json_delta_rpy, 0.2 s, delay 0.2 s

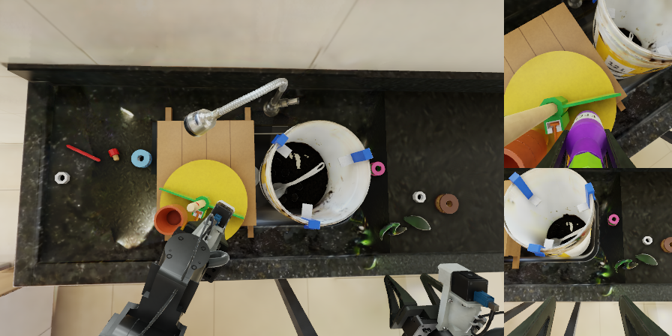R 287 -321 260, 57 0 -82, 0 -100 0, 69. L 378 38 187, 43 -28 -86, -53 -85 2, 37. Camera 459 -10 692, 8 -7 -99, -1 -100 6

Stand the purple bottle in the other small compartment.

{"right": {"grip": 0.74}, "left": {"rotation": {"roll": -0.1, "pitch": -0.2, "yaw": 0.0}, "grip": 0.00}}
